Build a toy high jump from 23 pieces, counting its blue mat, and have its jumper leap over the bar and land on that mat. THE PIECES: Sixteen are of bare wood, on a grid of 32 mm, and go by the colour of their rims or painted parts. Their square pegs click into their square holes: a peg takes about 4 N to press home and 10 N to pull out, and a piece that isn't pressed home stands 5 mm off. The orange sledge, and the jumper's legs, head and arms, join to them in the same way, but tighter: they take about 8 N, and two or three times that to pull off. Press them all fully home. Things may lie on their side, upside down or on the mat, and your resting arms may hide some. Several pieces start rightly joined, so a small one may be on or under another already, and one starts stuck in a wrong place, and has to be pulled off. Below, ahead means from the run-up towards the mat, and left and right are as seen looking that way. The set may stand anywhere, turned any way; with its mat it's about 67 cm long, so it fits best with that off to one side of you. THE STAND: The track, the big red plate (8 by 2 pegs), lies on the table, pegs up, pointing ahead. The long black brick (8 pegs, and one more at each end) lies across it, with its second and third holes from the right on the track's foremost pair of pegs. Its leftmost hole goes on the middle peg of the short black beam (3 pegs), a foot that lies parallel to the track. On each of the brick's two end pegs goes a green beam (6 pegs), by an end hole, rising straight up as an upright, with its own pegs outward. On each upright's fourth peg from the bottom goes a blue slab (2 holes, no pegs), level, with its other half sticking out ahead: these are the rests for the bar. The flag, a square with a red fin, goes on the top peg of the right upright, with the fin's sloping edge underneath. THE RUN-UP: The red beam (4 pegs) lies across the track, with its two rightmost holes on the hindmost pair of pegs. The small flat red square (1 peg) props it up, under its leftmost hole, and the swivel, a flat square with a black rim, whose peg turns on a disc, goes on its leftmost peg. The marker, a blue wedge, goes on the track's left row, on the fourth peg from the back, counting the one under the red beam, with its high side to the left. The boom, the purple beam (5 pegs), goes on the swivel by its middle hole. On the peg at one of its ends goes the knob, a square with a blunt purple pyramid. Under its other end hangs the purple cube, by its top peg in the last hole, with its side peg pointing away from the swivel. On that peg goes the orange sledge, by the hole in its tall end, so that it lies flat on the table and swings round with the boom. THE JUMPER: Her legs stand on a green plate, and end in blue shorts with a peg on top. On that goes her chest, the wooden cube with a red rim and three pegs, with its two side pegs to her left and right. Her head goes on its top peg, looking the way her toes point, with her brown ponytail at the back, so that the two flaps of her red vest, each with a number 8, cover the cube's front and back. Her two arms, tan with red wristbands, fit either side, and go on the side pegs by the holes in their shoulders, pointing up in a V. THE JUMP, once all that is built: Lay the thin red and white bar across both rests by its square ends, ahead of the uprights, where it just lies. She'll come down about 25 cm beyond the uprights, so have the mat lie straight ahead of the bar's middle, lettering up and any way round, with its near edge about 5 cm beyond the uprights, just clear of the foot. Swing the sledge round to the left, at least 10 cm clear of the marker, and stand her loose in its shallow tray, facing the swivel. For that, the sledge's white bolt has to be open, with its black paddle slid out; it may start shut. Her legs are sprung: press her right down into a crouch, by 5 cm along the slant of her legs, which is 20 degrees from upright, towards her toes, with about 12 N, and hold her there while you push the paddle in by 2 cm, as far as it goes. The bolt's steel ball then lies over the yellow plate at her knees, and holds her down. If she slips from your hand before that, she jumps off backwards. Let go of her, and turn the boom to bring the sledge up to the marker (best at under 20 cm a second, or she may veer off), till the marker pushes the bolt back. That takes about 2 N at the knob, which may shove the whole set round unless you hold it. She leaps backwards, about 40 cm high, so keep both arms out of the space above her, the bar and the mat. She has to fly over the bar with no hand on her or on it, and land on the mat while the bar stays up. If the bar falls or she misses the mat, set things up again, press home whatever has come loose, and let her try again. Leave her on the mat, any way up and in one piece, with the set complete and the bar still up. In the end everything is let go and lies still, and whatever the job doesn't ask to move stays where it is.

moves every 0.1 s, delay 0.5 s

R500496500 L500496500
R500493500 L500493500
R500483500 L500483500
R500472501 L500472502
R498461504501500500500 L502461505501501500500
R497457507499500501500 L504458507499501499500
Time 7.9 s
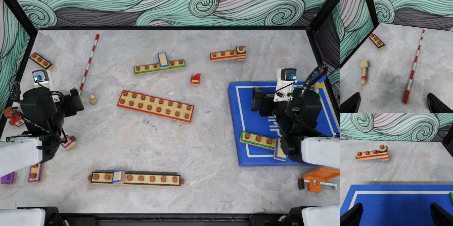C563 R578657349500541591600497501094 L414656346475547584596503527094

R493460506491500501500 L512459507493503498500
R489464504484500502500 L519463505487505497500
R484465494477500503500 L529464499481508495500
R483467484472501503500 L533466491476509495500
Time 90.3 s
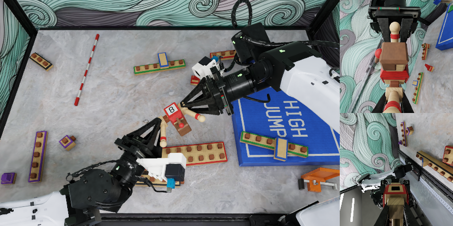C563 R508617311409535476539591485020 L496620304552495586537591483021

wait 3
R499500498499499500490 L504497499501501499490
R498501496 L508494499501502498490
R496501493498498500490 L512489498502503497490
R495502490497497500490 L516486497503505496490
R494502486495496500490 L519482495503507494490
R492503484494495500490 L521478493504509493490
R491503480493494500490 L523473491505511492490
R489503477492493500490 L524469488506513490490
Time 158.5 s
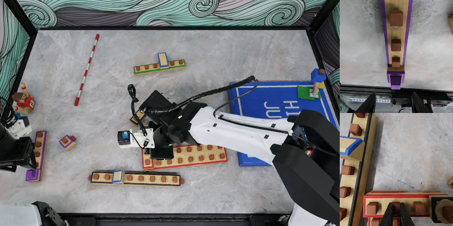C563 R482669302449586495489499599012 L400663288503596472599500511051

R539545486494501479490
R529535489495501484490
R519524493497501490490
R508508497499500496490
R497492501500500502490
R498494500
R499495500
R500497501
R500499501
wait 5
R500499500500500500514 L501500507502501499500
R500499500500500500513 L502499515503503497500
R501496501500500500511 L504499529507506495500
R504494500 L505498542510509492500
R505493501 L505499543510509492500
R508487500 L508499545511510491500
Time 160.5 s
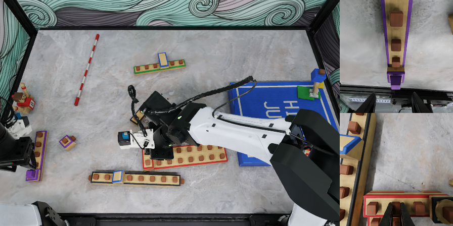C563 R483669302450586495489500599013 L400663288503596472599500511051

R512480500 L510499546511511490500
R514475500 L511498549512511490500
R517471496501501501500 L512498551513512490500
R520470490 L515498551513512489500
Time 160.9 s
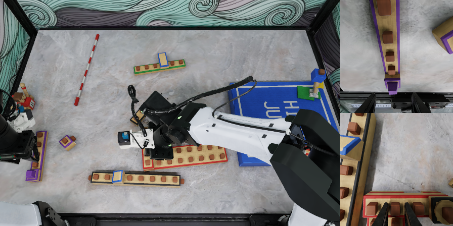C563 R482669302449586495489499599024 L401663295505597477600496506051

R522474485500501500500 L515498549513512489500
R527482477500503499500 L516497548513512489500
R530489470499506498500 L518497548513512489500
R533493466499508498500 L519497548513513490500
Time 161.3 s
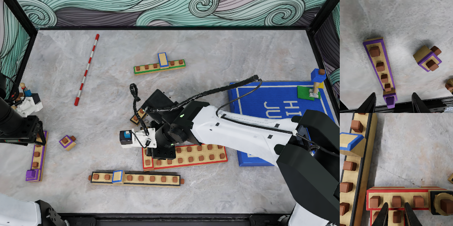C563 R485667302450587495490500599024 L404662308511598486599488495051

R529497468501508499527 L521496549514514489500
R526502472502509501527 L522496549514514489500
R523506479502509501516 L521496545514513489500
R516508487502508501500 L523497546514513489500
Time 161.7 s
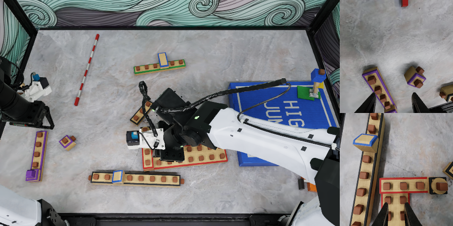C563 R491660297449586496491499600024 L408662321518598495597481482051

R509507494503506502500 L526497546514514489500
R504505498503505502500 L524497543514513489500
R502501501503504502500 L527499543514514489500
R498495503503503502500 L528501543515514488500
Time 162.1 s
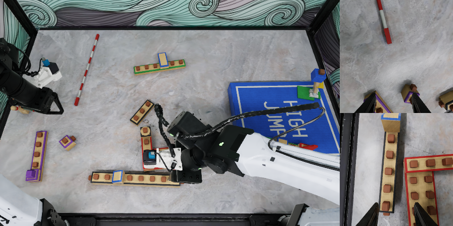C563 R501662285451587498497501600050 L414660334526596504591476467051

R497493504504502502500 L526502541514513489500
R499493503503501502500 L529504541515514489500
R499493503503501502500 L530505542515515489500
R500494503 L528505539515514489500
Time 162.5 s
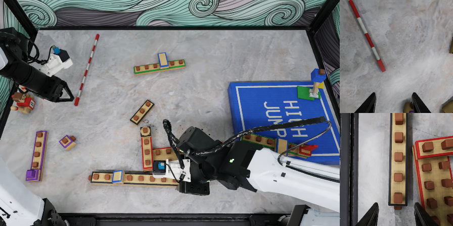C563 R506667281452588499502502600051 L420660345535593511584474453051

R500495503 L531506539515514489500
R501498501 L533506538516515488500
L530504535515513489500
L533505535516514488500
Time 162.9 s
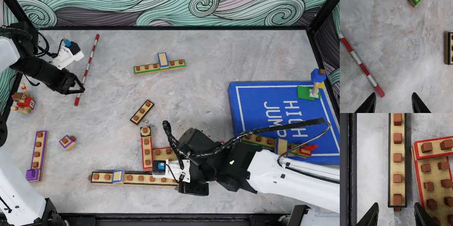C563 R505666281451587501503501600051 L428661354544589515576473441051

L535505534517515487500
L530504531515513489500
L534505530516515488500
L537505529517516487500
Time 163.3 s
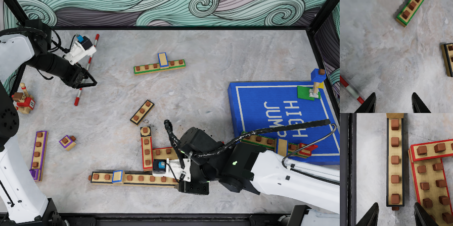C563 R505665282449586503504499600051 L437664363553583518565474428051

L531503526516513488500
L534505523516514488500
L533504521515514488500
L531504521515513488500
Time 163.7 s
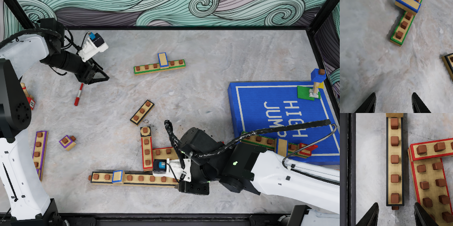C563 R505665282450586503504498600051 L446666371562576520553478418051

L529504518514512489500
L525504513512511489500
L521501513512510490500
L518501512510509491500
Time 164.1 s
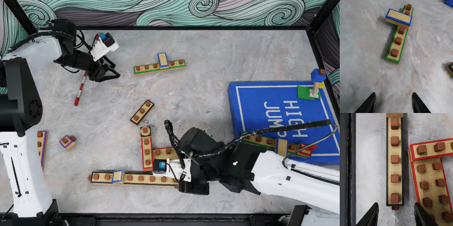C563 R505665282450586504504498600051 L455669376570568520541484410051

L516501511509507492500
L513501509508506493500
L513502507507506493500
L513502507507506493500
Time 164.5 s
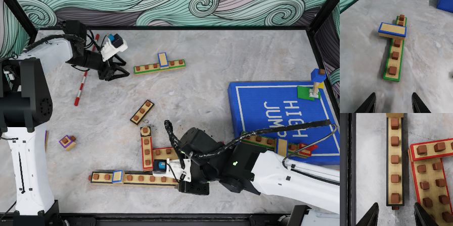C563 R505665282450586503504498600051 L463671379577561519531490405051

L513504508506506493500
L511503507506505494500
L509502506505504495500
L506501505504503495500
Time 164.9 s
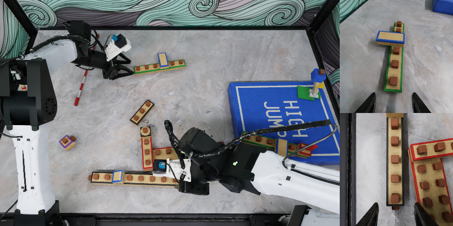C563 R505665282450586503504498600051 L466671381580557518526495403051

L505501505503503495500
L504501504503503495500
L504502504503503496500
L503502502502502497500
